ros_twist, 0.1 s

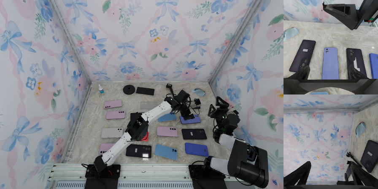R 361 -396 212, 100 -6 1, 1 0 -100, 91. L 348 -266 116, 8 -76 -65, -100 -9 -1, 91. Camera -117 75 885, 63 0 -78, 0 -100 0

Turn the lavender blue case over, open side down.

right_twist: {linear: {x: 0.000, y: 0.000, z: 0.000}, angular: {x: 0.00, y: 0.00, z: 0.00}}
right_gripper: {position: 0.092}
left_twist: {linear: {x: 0.001, y: 0.000, z: -0.027}, angular: {x: 0.04, y: 0.04, z: 0.00}}
left_gripper: {position: 0.092}
